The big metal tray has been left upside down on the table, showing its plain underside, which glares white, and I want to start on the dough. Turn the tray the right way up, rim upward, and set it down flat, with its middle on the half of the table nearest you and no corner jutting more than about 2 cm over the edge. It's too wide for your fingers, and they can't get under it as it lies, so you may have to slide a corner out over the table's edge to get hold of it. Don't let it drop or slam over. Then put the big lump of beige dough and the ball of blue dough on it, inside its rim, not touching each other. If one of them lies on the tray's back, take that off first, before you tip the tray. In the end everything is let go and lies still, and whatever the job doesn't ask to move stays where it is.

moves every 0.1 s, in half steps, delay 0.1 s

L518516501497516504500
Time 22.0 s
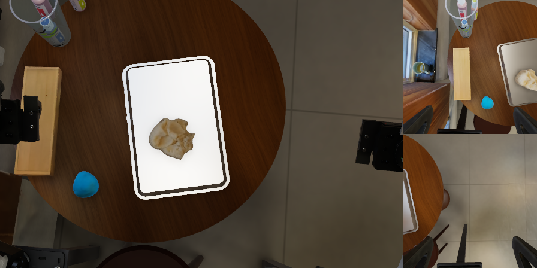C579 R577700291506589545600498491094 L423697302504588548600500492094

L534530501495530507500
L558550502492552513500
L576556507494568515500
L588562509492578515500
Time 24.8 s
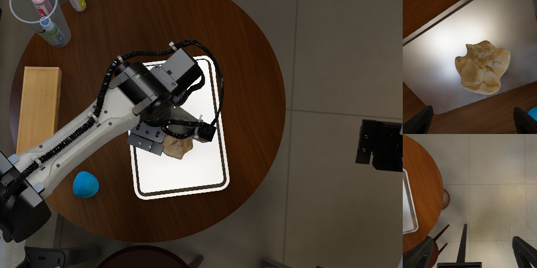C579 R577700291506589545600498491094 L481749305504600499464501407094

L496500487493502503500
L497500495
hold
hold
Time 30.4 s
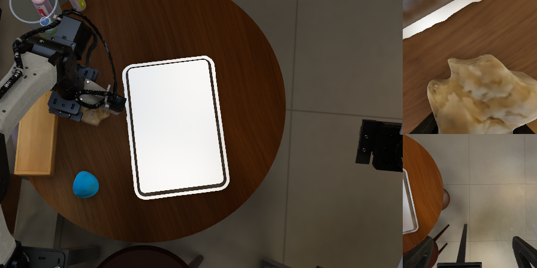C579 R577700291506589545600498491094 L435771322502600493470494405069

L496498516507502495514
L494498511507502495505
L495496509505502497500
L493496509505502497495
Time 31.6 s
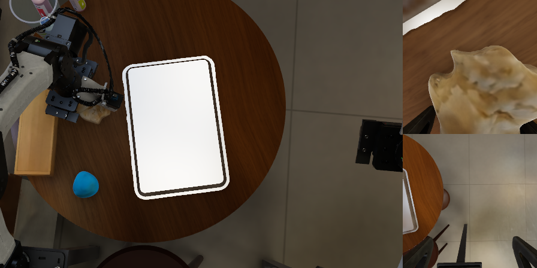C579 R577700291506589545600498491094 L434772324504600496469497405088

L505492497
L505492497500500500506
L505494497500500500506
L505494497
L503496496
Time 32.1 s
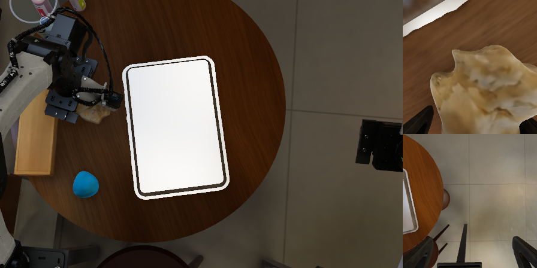C579 R577700291506589545600498491094 L434771324504600497469498405093

hold
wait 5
L502458500502500500500
L502418502506500499500
L511378494508496497500
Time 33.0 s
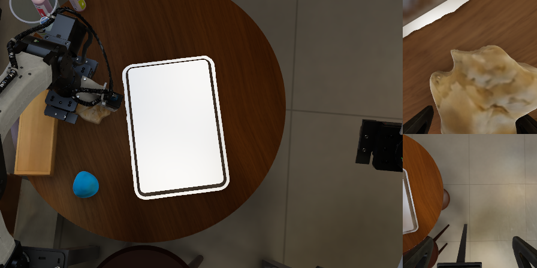C579 R577700291506589545600498491094 L434769324504600496469498405093

L517358482511492496500
L542404435503478496500
L560456395494466497500
L574506369486456498500
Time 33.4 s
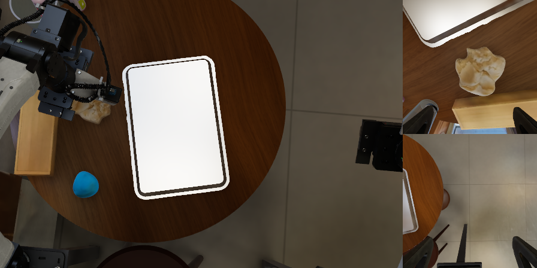C579 R577700291506589545600498491094 L439749321507600506473507404093

L576530366484448500500
L572544381486442500500
L574550396492440501500
L560570436498448498500
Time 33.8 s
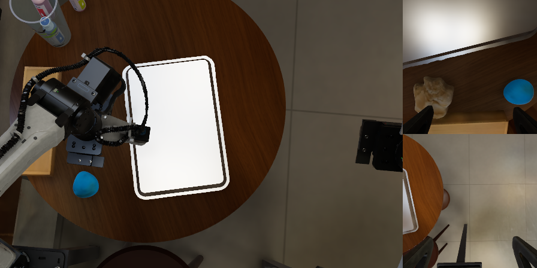C579 R577700291506589545600498491094 L451752296504600497490497401093

L547584468505458495500
L530584504509470493500
L525574522511480492500
L526556530511488492500
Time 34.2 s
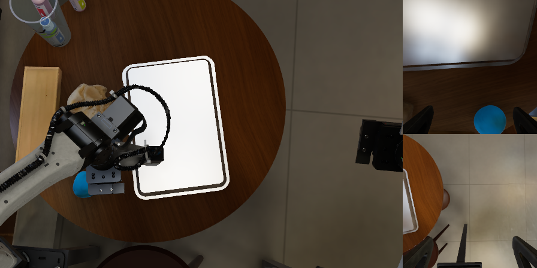C579 R577700291506589545600498491094 L455762286503600495507495400093

L522550527509494495500
L517540523505496497500
L514532518
L510528516
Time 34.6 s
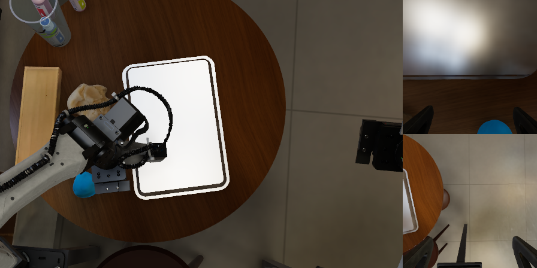C579 R577700291506589545600498491094 L457766288505600498511498401093

L508528513
L508528511
L506528511
L505522509
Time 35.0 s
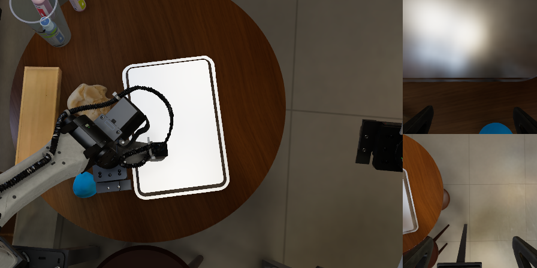C579 R577700291506589545600498491094 L457767288506600498511498401093

L503512508
L503504507
L501502504
hold
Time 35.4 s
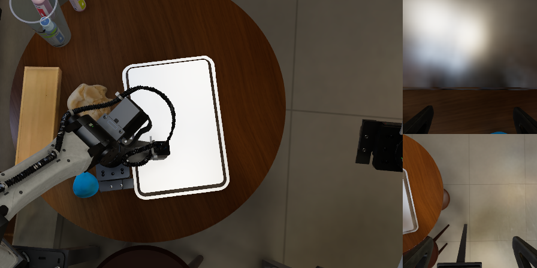C579 R577700291506589545600498491094 L458769289506600499511498401093

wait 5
L498506500
L498512500
L498512500
L500514502
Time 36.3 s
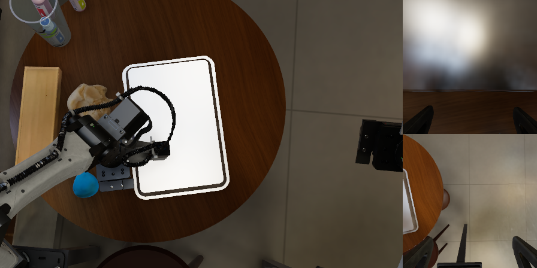C579 R577700291506589545600498491094 L458770289505600498511498401093

L503512505
L503512505
L503514505
L500500500500500500500
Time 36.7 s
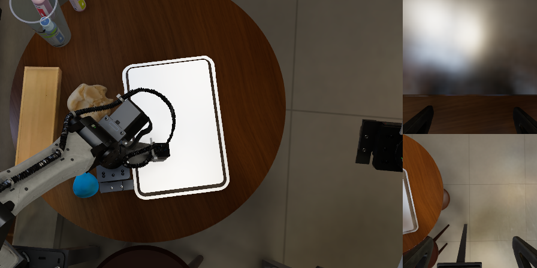C579 R577700291506589545600498491094 L458772288505600498511497401093

L500500500
L500498500
L502496500
L502494500
L502492500
L502492500
L502490500
L502488498
L502486498
L504484499
L504484499
R497516508496510514500 L516482502502500498500
R494534515490520527500 L529482508505502497500
R489556523483532546500 L548482505
R486572526477544559500 L560482503
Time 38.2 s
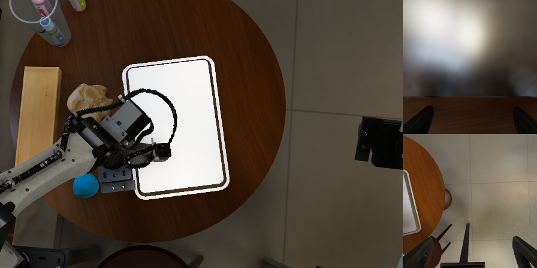C579 R577702293503590543599503488094 L459772288506600498511498401093

R484576524472552567500 L568486492502492498500
R481572521472554569500 L569486484502482500500
R479566519472558571500 L572486478502474498500
R478562515470560570500 L570486476500468498500
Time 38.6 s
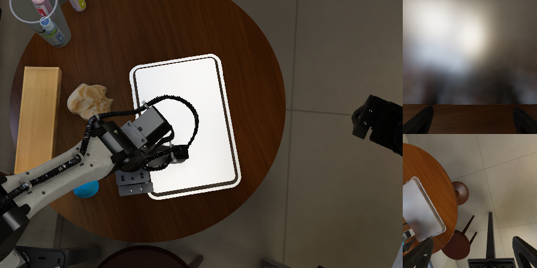C579 R576715297483594531587529460094 L470771286506600500516500401093

R476556513468560570500 L570486478500466498500
R476554513464560568500 L571486482500464500500
R476550511462560567500 L573486484500462498500
R477548509460560567500 L573488486503462496500
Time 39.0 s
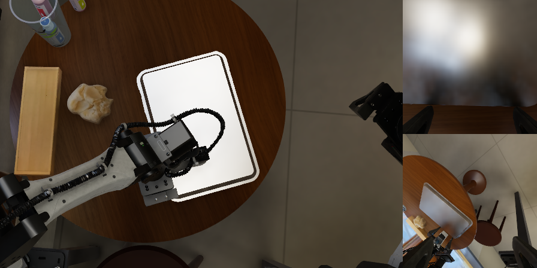C579 R574724300463590524561543433094 L481771282506600501530499405093

R479544507458562567500 L570488488503462492500
R481542507456562566500 L572486490506462489500
R483538508454562566500 L577484497508462485500
R483536508454560568500 L584484504512462484500
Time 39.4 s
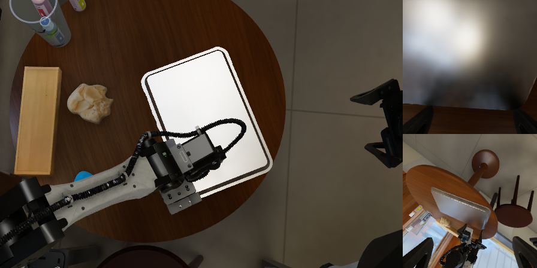C579 R573731302448583521532541415094 L488772279507600502544498410093

R483532506452560568500 L589484511515462482500
R485528506450560567500 L595484516515462480500
R487526508448560567500 L596482518515462478500
R491524509448558567500 L600482523517464478500
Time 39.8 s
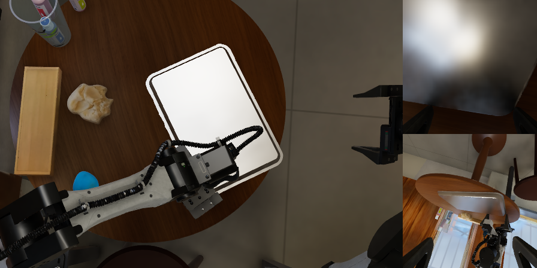C579 R573738304432571521497526404094 L497772278509599507559500419093

R493522507446558569500 L599480527519464479500
R497522508444556569500 L599482529519464479500
R495524505439554570500 L595480530519464479500
R493526505437554570500 L590480533521464481500
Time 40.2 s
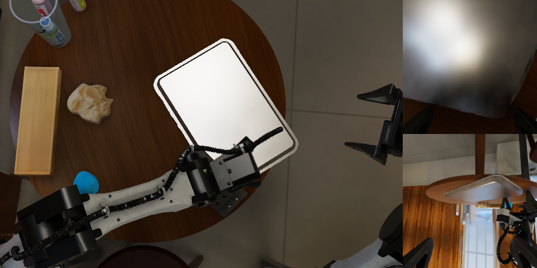C579 R574744306421555526466496406094 L511772280514598516573501432093

R490528501433552571494 L588480537521464483500
R492530501431550571494 L585482539523464483500
R492536501429546569491 L577484539520464487500
R490540499425544568494 L569486538520462491500
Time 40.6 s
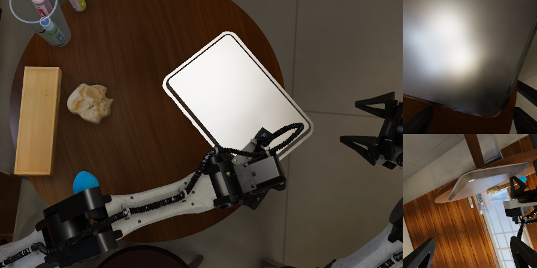C579 R573750306414542530454465418087 L522771284518595525582500443093

R487542494423542568491 L559486537519464493500
R489542492421542567494 L549488535519468495500
R489544490419540569491 L528488528516474498500
R489544490419538569494 L517490523512480502500
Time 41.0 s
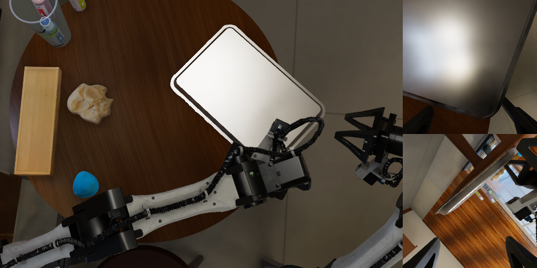C579 R572759306410530533456431443077 L533771289518592534590498457093

R489542490420536567491 L504490515510488503500
R488536488420536567494 L499490510508492503500
R491524491431532559494 L490454484508496499500
R495516491440528550500 L485416461509498495500
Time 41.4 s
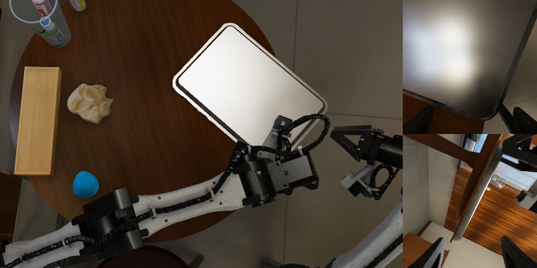C579 R569768304409518539472407477066 L535771290517591537593498463093

R499506496454522540500 L478336446512498488500
R499500496463518533500 L478248442514500476500
R499496496470514528500 L448262480513516480500
R499496494474512525500 L409320517511532492500
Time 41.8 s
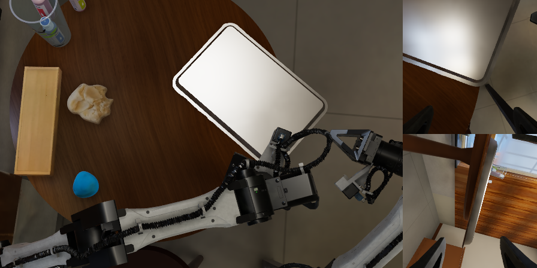C579 R569770304410514542479403488065 L533756281520590538592496461093

R499494494476510523500 L371416552509552509500
R499492494477510521500 L368486576506566517500
R499492494477510521500 L382508586502576514500
R501492494479510521500 L399496580501584506500
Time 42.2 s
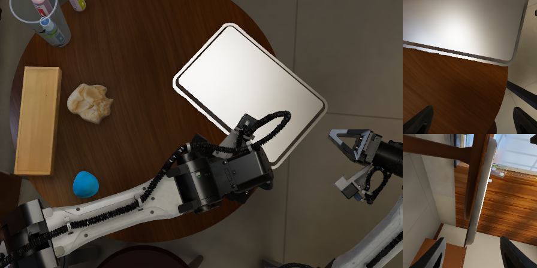C579 R569770304411514542481402491065 L505748289517594531581505441093

R501492494481508517500 L412476574500592500500
R497490493484504516500 L413466570501594496500
R497488495486502512500 L407460567499596494500
R496490497491500509500 L400460564499596496500
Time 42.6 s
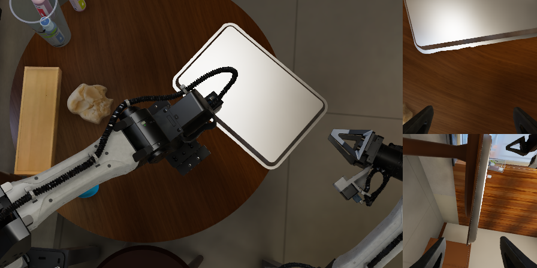C579 R570770304411511545486401496065 L488750301519596519559504420093

R496494497495500505500 L392458559499598496500
L386456550498598500500
L390450545498596500500
L399450544496594497500
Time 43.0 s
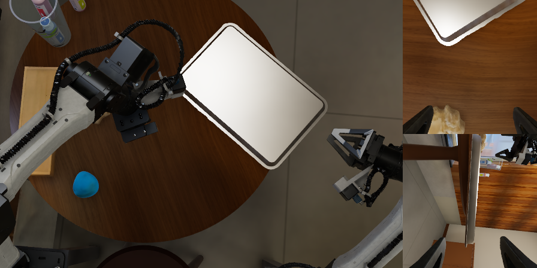C579 R569769304411509545490401501065 L469748315522597508526502403093

L419470527494580499500
L436488507490566503500
L461490488488550500500
L482482487490538497500
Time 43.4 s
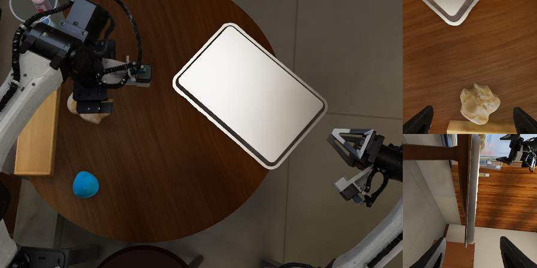C579 R569769304411509545490401501065 L454745323521598500491501400093

L492480487493524495500
L496482485495516495500
L500484486495510495500
L502484488495508493500
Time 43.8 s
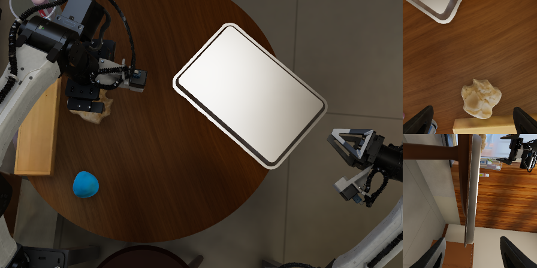C579 R569769304411509545489401500065 L453745323520598497483501401093

L502484488495506493500
L501484490495504493500
L501486492495502495500
L501488496
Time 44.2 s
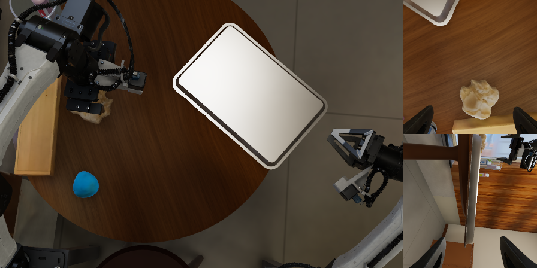C579 R569769304411509545489401500065 L453744322522598495481499402093

L501494496
hold
hold
hold
